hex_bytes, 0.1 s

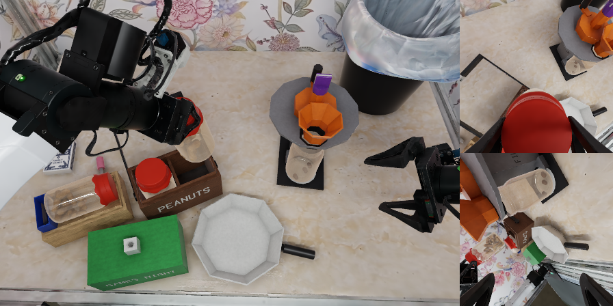R 247 514 236, -69 65 32, 37 69 -62, 92. L -96 431 330, 41 77 48, 84 -11 -53, 67. Camera 710, -2 86 51, 100 2 0

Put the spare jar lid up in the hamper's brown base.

85489B7F57FE7F980705280C81580F80D7CC8376B1
